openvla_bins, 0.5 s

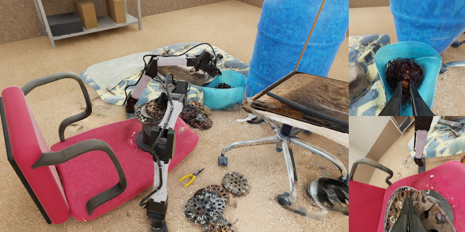R -90 -82 1334, -67 -9 74, 70 26 67, 0. L 299 -288 1684, 77 17 61, 42 58 -69, 14. Camera 1112, 0 -78 -63

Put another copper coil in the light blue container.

128 128 128 128 128 128 0 164 145 162 125 126 131 0
